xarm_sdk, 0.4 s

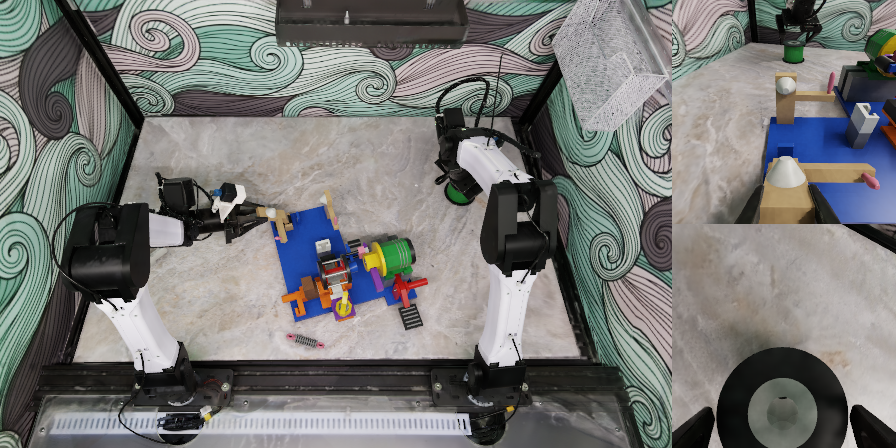R 488 -336 69, 27 -45 -85, -85 -53 1, 90. L 372 169 87, 28 -94 -22, -96 -29 0, 30. Camera -90 0 890, 48 -1 -88, 0 -100 1
right.set_servo_cartesian([487.8, -336.4, 68.8, 179.4, -31.6, -57.7])
right.set_gripper_position(818)
left.set_servo_cartesian([372.1, 169.1, 87.5, 178.8, -77.4, -72.2])
left.set_gripper_position(271)

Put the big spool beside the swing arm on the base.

right.set_servo_cartesian([489.9, -340.2, 61.5, 180.0, -30.5, -57.5])
right.set_gripper_position(822)
left.set_servo_cartesian([371.0, 170.8, 77.0, 172.3, -75.7, -64.9])
left.set_gripper_position(4)
